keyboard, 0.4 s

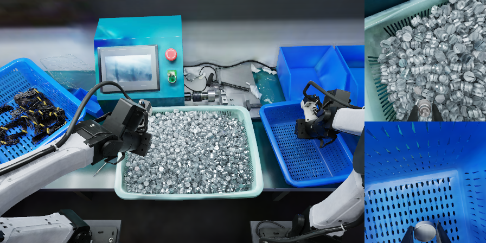R 411 732 427, 2 91 42, 100 -1 -2, 23. L -133 629 344, 20 85 48, 93 -2 -36, 14. Camera 779, -2 84 55, 100 2 0

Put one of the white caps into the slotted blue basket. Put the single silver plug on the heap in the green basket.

R> f1 x3 L> w1 z12
